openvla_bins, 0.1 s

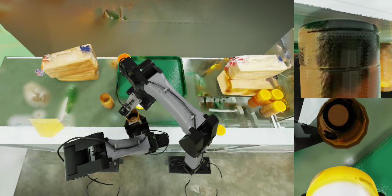R -27 13 671, -7 36 93, -74 -64 20, 69. L -70 104 752, -35 -56 75, -92 36 -16, 61. Camera 813, 2 -39 -92

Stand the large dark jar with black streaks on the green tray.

122 134 129 127 128 122 78 128 129 130 128 128 128 55
